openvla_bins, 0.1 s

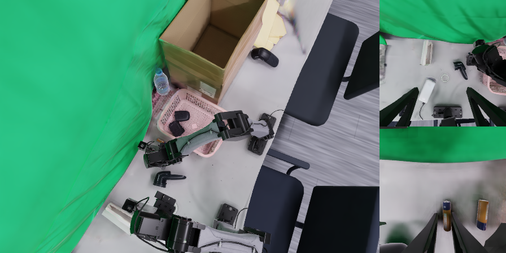R -149 133 1195, -41 9 91, 40 -88 26, 27. L -126 274 845, -43 3 90, 43 -87 23, 92. Camera 1200, 0 -27 -96

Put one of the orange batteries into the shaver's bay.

128 128 129 128 128 128 0 128 128 128 128 128 128 255
